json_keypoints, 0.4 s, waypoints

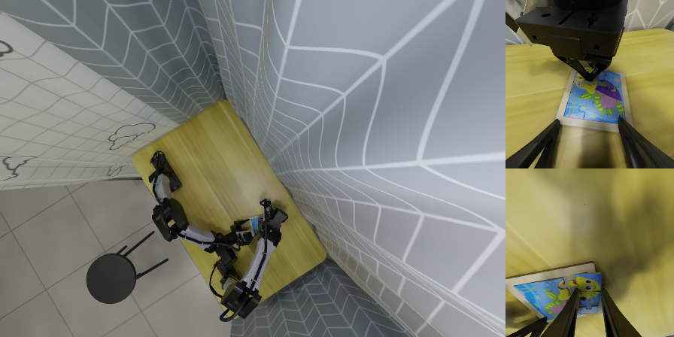R 309 -182 16, 4 -4 -100, 87 -49 6, 28. L 215 -158 16, 83 -17 -54, -20 -98 0, 77. Camera 368 55 1078, 2 3 -100, 84 -54 0
{"right": {"points": [303.9, -176.4, 135.9, 287.9, -169.8, 14.8, 329.4, -193.3, 17.5]}, "left": {"points": [115.4, -137.1, 80.9, 204.7, -205.1, 16.4, 224.5, -110.2, 16.6]}}

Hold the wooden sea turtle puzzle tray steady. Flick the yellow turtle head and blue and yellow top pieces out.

{"right": {"points": [310.3, -180.1, 165.4, 303.5, -172.5, 44.1, 339.9, -191.6, 47.9]}, "left": {"points": [112.5, -130.2, 61.8, 194.5, -197.4, -12.6, 217.2, -103.0, -9.4]}}
